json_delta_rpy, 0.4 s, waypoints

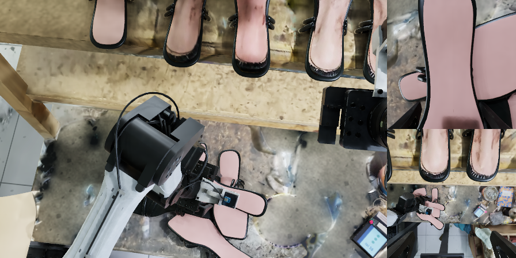R 275 -224 560, 44 0 -90, 0 -100 0, 95. L 268 -50 55, 12 -56 -82, -93 23 -29, 73. Camera 55 -22 1069, 34 3 -94, 9 -100 0

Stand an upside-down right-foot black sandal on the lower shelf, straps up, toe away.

{"left": {"position": {"x": -2.0, "y": 1.0, "z": -1.9}, "rotation": {"roll": 0.6, "pitch": 0.7, "yaw": 0.8}, "grip": 0.34}}
